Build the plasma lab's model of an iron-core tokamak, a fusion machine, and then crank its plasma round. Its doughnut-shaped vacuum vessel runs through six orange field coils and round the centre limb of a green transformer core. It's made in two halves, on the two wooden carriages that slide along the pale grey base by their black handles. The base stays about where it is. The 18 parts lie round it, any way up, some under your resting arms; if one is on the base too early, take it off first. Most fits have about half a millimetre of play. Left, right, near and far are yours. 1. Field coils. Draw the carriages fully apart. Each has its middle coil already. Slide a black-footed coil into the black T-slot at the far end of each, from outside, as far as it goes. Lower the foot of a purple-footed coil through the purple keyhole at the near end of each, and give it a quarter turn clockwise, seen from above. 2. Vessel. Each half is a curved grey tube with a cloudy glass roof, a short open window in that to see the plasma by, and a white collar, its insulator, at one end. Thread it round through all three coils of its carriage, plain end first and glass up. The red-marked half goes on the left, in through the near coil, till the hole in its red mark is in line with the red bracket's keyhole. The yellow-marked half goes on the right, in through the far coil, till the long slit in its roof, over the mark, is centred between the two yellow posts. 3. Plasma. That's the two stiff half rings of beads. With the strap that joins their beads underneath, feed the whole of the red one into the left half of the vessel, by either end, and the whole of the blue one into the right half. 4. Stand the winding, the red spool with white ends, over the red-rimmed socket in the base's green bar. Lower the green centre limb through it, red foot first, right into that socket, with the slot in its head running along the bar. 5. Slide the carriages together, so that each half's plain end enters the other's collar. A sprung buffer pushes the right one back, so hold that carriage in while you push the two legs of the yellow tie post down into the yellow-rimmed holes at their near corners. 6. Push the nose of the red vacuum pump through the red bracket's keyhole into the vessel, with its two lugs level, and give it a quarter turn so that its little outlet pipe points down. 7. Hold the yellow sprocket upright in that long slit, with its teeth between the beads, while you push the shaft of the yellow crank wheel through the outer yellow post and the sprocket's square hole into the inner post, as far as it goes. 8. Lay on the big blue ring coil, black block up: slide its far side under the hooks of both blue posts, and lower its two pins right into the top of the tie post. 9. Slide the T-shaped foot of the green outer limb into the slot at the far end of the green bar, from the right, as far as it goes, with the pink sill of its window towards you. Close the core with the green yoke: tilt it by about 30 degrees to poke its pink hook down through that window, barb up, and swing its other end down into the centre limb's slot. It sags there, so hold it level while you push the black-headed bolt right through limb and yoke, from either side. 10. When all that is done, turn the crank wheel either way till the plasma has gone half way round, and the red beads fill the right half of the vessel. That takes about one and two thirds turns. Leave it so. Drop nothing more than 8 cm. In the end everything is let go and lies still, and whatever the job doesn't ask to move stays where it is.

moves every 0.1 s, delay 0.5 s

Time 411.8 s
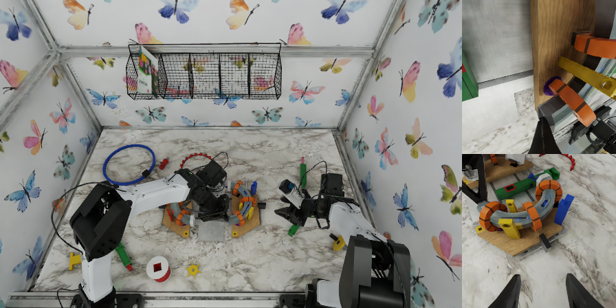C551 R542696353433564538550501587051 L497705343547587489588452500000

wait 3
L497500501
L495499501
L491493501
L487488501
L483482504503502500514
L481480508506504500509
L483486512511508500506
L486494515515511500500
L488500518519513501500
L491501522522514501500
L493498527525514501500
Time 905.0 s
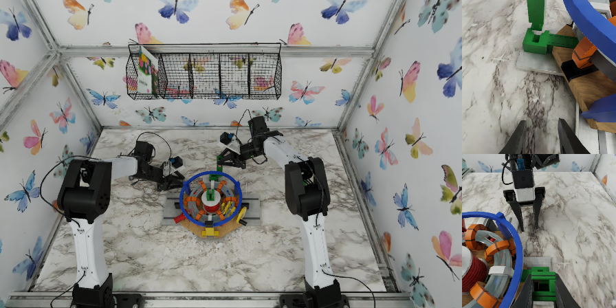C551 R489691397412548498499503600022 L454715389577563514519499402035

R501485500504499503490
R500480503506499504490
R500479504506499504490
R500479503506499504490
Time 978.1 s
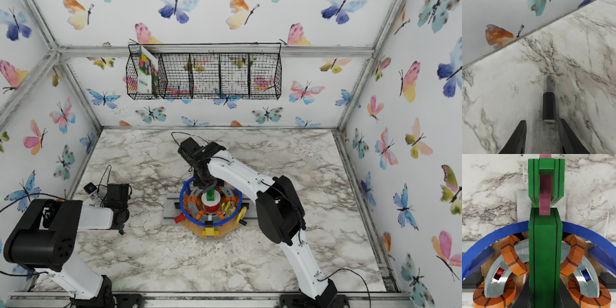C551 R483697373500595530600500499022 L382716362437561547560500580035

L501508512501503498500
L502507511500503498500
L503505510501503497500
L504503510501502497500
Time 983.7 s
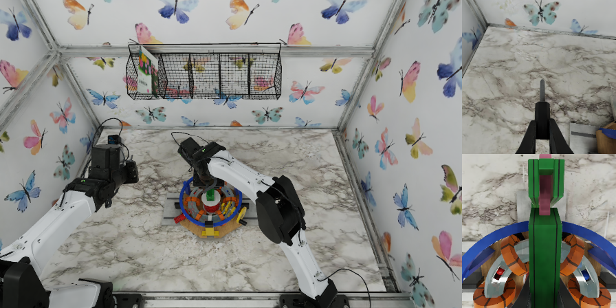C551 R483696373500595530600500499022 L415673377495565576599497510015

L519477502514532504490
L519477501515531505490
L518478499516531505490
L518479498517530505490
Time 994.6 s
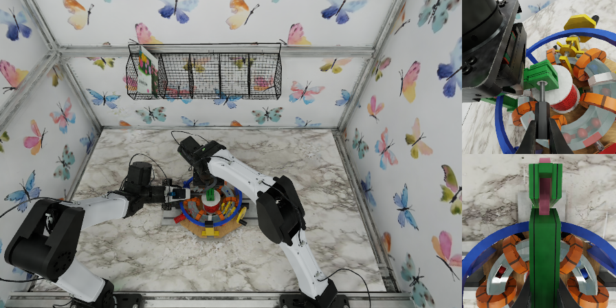C551 R483695374500595530600500499022 L469692363585544528503549413015

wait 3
L501499501
L502498501
L503499501
L503499501
L503499501
L503499501
L504499501
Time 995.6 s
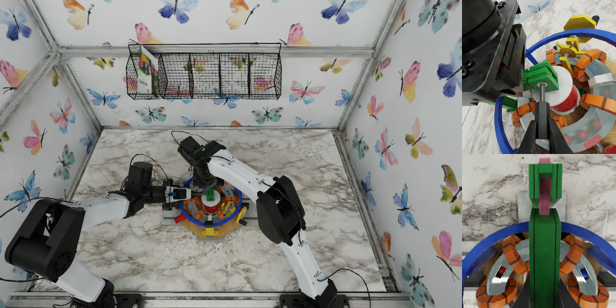C551 R483695374500595530600500499022 L469692363585544528503549413015

L504499501
L505499501
L505499500
L504499500
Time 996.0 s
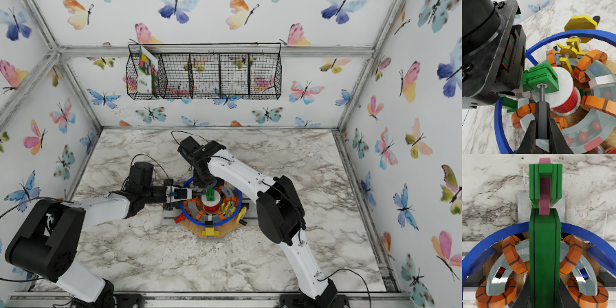C551 R483695374500595530600500499022 L470692363585544528504549413015

L504499500
L503499500
L503499500
L503499500
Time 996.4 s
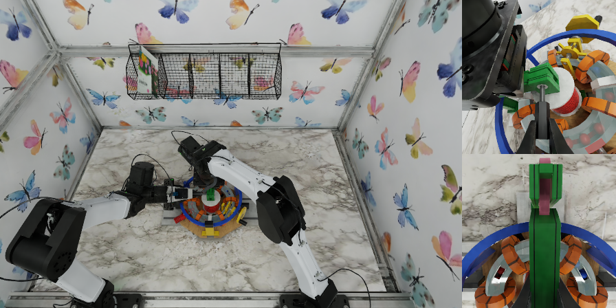C551 R484695374500595530600500499022 L470692363585544529504550413015

L500500500
hold
R498500500 L499500500
R498500500 L498499499
L497499499
L497499499
L498499499
L498499499
L498499499
L497499499
L498499499496501500490
L499498498492502500490
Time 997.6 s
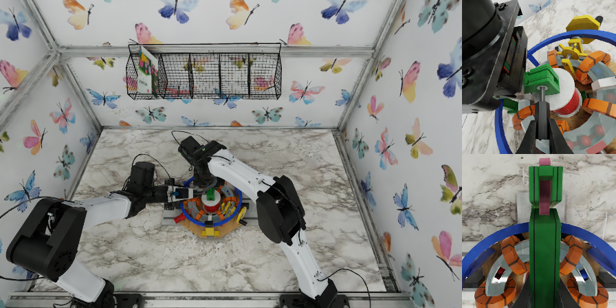C551 R483696374500595530600500499022 L470692364585544529504549413015

L501498497491502500490
L501499496492502499490
L500500495497501499490
L501501495501501499490
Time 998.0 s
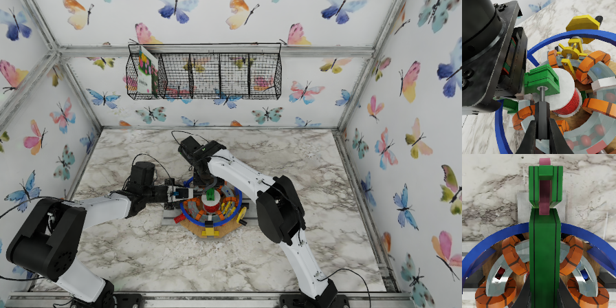C551 R483696374500595530600500500022 L470692364585545529503549413015

L501501495506501498490
L501501496510501498490
L500501497512500499490
L500501498512500500490
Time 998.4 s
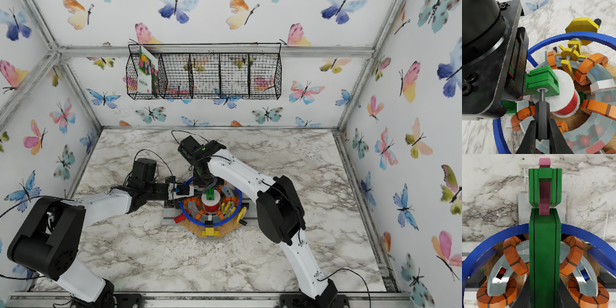C551 R483695374499595530600501500022 L471692364584547525502544410015

L500500498508500500490
L501500498504499501490
L501500498498499501490
L501500498493499501490
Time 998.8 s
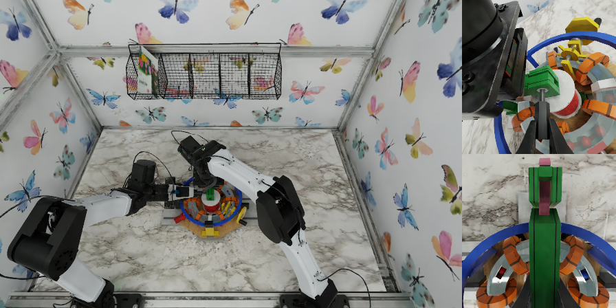C551 R483695374500595530600501500022 L471692364585545527503549413015

L501500498493499501490
L501500497494499500490
L501500497497499500490
L501500497
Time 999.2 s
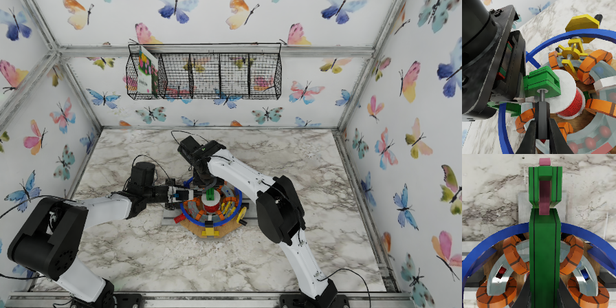C551 R483695374500595530600501500022 L471692364586542529502554416015

L500500498
L500500498
L500500498
L500500498
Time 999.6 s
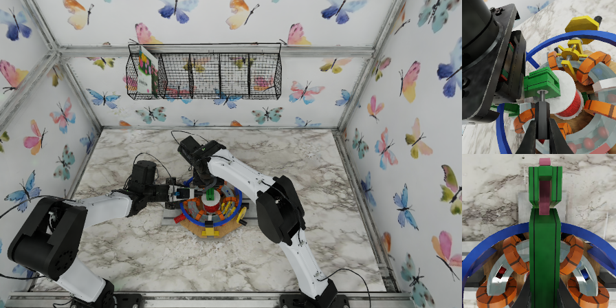C551 R483695374500595530600501500022 L471692364585544528502551414015

L500500498
hold
hold
hold
hold
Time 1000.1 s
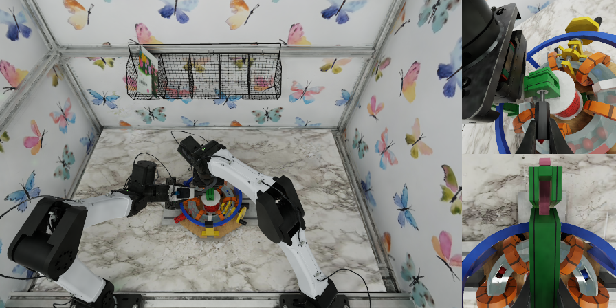C551 R483695374500595530600501500022 L471692364585544528502550413015

hold
hold
L500500499496500500490
L501499499493500499490
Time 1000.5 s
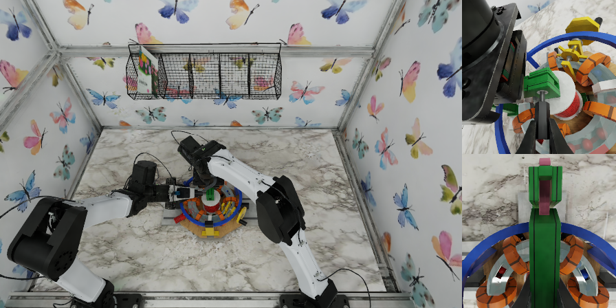C551 R483695374500595530600500500022 L471692364585545528503550413015

L502499499493501499490
L502499499494501499490
L503499499498501499490
L504499499501501499490
L504499499505501499490
L505499500508501499490
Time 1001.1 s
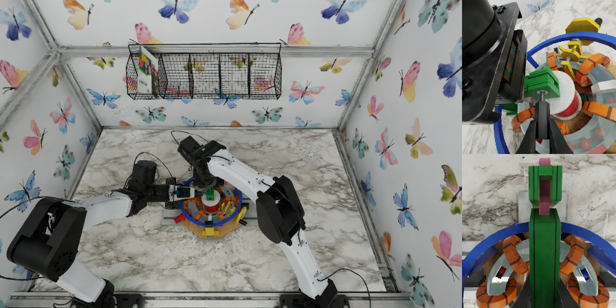C551 R483695374500595530600500500022 L471692363585546527503547412015

L505500500510501499490
L505499501510502499490
L505499501507502499490
L504499501504502500490
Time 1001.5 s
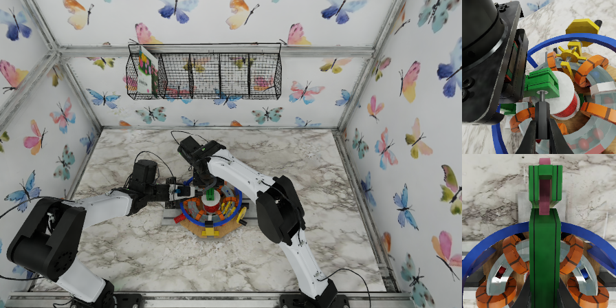C551 R483695374500596530600500500022 L472692363584546527503546411015

L504498501500502500490
L505498501496502499490
L506498501496502499490
L506498500497502499490
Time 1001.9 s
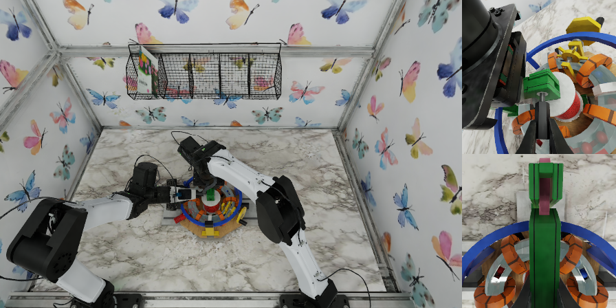C551 R484696374500596529600500500022 L472692363585544530504552414015

L506498501
L507498501
L507498501
L506498501
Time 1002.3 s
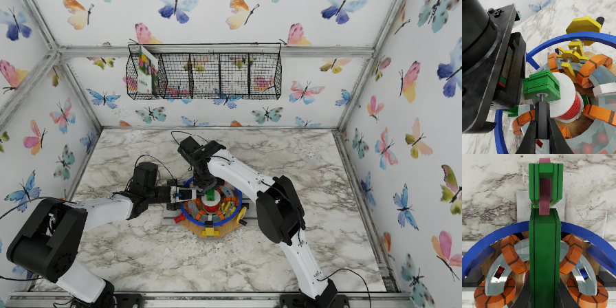C551 R484696374500596530600500500022 L473692363584545529503550414015

L506498501
L506498501
L506499501
L504499501
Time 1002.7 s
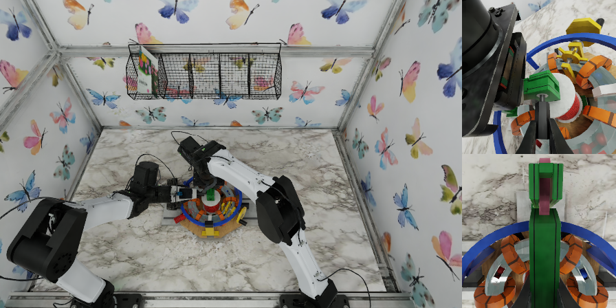C551 R484696374500596530600500500022 L473692363584545529504549413015

L502499500
hold
hold
hold
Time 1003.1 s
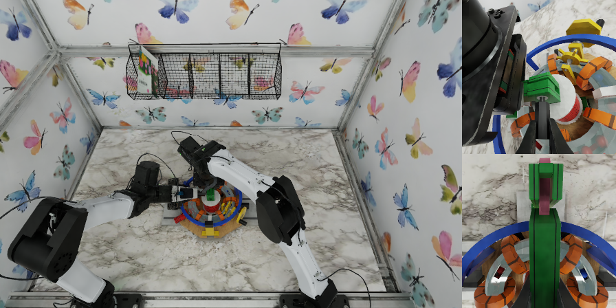C551 R484696374500596530600500500022 L474692363584546529503549413015

L501499499497501499490
L501499499493501499490
L501499499497501500490
L501499499502500500490
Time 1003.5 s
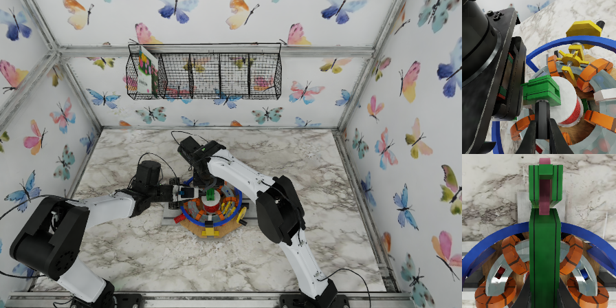C551 R483696374500595530600500500022 L474692363585545528503549413015

L500499499508500500490
L500499499512500500490
L500499499507500500490
L500499499500500501490
